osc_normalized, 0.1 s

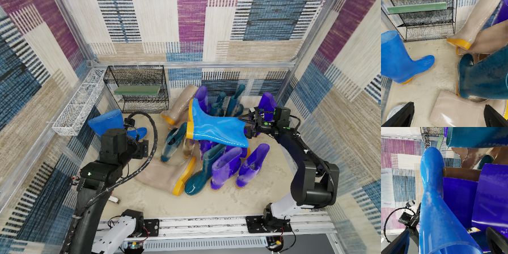R 380 -190 283, 27 96 -9, 7 -12 -99, 93. L 260 270 335, 83 -6 -56, -11 -99 -6, 81. Camera -116 62 876, 63 -2 -77, -3 -100 0

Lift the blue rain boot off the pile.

[0.004, 0.034, 0.005, 0.002, -0.002, 0.021, -0.93, -0.015, -0.065, 0.019, 0.067, -0.037, -0.075, -0.74]
